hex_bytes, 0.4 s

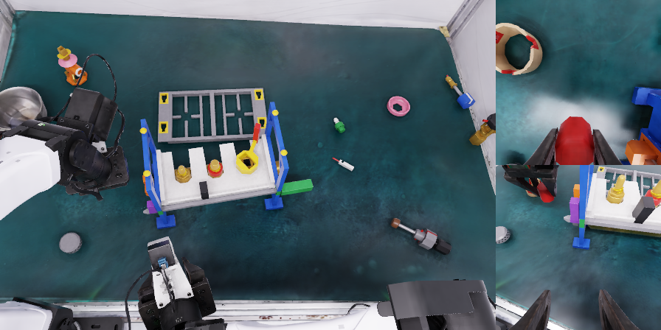R -99 627 114, -31 58 76, 94 6 34, 49. L -240 663 294, -6 96 26, 96 -1 26, 30. Camera 724, 4 90 44, 100 -5 0

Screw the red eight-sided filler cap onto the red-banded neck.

80080080080080080076485188338F7AE840873FFF
